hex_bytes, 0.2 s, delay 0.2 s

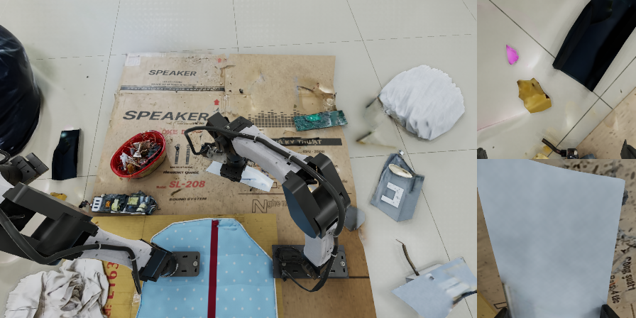R -13 743 283, -1 100 0, 34 0 94, 60. L -614 658 227, -29 91 29, 70 0 71, 92. Camera 834, -1 92 40, 100 1 0

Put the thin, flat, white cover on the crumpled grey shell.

69C9037767E78328DE741800800800800800800012
